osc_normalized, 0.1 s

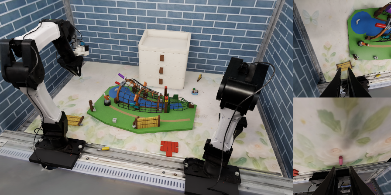R 152 -377 58, -22 -3 -97, -11 -99 6, 32. L 272 326 209, 24 -7 -97, -27 -96 1, 16. Camera -467 -153 704, 77 15 -62, 20 -98 0

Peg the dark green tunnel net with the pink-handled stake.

[-0.014, 0.005, -0.012, 0.011, 0.006, 0.000, 0.32, 0.000, 0.000, 0.000, 0.000, 0.000, 0.000, 0.67]
